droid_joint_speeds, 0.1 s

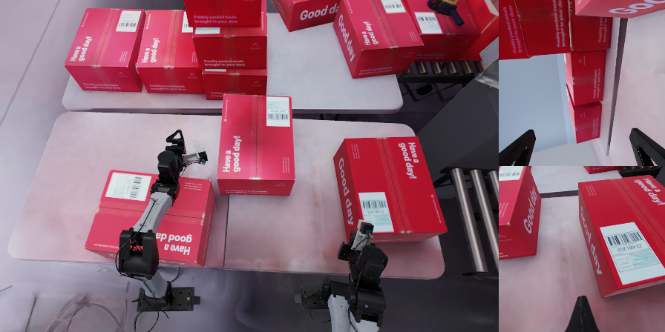R joints -11 29 55 -60 0 0, 182 -346 287, 82 -16 -55, -20 -98 -1, 0. L joints -6 105 73 18 -3 90, 561 255 244, 97 -6 -25, -25 3 -97, 94. Camera -17 0 1248, 42 -1 -91, -1 -100 1

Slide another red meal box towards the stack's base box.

[0.00, 0.00, 0.00, 0.00, 0.00, 0.00, 1.00, 0.00, 0.01, 0.01, 0.00, -0.04, -0.01, 0.00]
